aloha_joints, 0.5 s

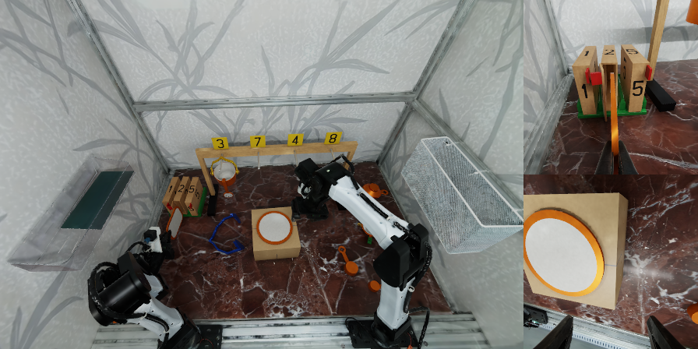R joints 30 112 111 -83 -12 27, 321 -82 181, -3 23 -97, 6 -97 -23, 63. L joints 43 101 15 73 47 11, 326 435 91, 98 -10 -15, -10 -99 -1, 5. Camera -54 50 869, 65 1 -76, -2 -100 -3
[0.757, 1.763, 0.255, 1.275, 0.825, 0.185, 0.05, 0.520, 1.955, 1.942, -1.450, -0.209, 0.477, 0.69]

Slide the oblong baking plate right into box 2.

[0.664, 1.837, 0.345, 1.276, 0.735, 0.156, 0.00, 0.520, 1.955, 1.942, -1.450, -0.209, 0.477, 0.70]
